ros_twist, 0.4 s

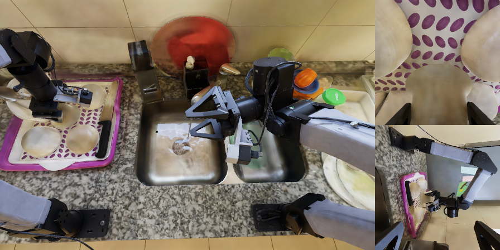R 207 -34 372, -22 97 -10, 5 12 99, 92. L 333 395 228, -5 20 -98, -99 -13 2, 69. Camera 51 -11 710, 42 -2 -91, -3 -100 1

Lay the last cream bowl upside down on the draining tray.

right_twist: {linear: {x: 0.000, y: 0.000, z: 0.000}, angular: {x: 0.00, y: 0.00, z: 0.00}}
right_gripper: {position: 0.092}
left_twist: {linear: {x: 0.004, y: 0.005, z: -0.031}, angular: {x: 0.00, y: -0.01, z: 0.00}}
left_gripper: {position: 0.046}
